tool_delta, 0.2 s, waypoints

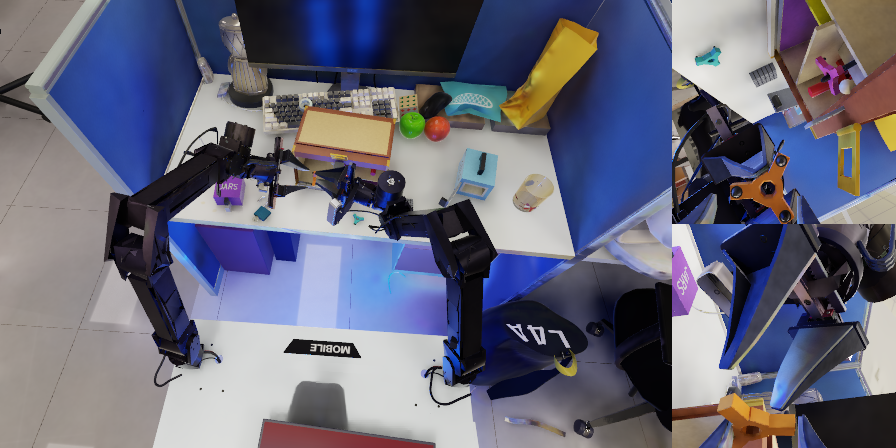R -26 741 534, -94 -4 34, 7 -99 10, 29. L -65 740 532, 85 51 15, 10 -42 90, 41. Camera 908, 2 88 48, 100 -2 0

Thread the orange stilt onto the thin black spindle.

R500500500500500500490 L496500481500499500501
